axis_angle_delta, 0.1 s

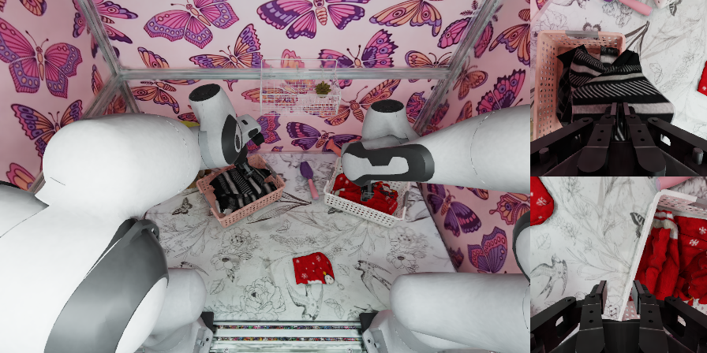R 374 -252 201, -2 -12 -99, 98 -20 1, 30. L 407 127 254, 14 -20 -97, -82 -58 0, 5. Camera -136 61 890, 64 1 -77, 1 -100 0

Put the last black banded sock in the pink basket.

right position: -2.5 2.2 -0.8; rotation: -0.73 0.03 0.69 2.8; gripper: 3.0
left position: 1.9 0.7 -0.9; rotation: 0.91 0.09 -0.41 0.4; gripper: 0.0
